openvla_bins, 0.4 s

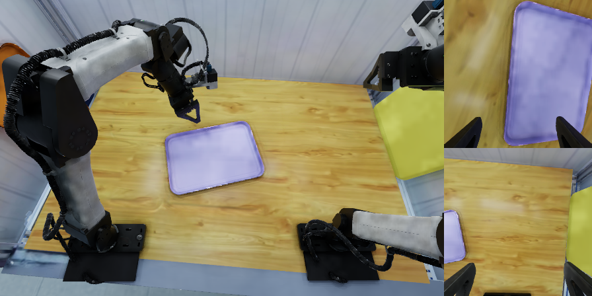R 354 -136 424, -2 0 100, 100 -1 2, 94. L -86 -112 619, 38 53 76, 31 70 -64, 78. Camera 615, 0 -45 -89

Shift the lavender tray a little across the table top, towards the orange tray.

128 128 128 128 128 128 255 136 129 133 125 134 136 205
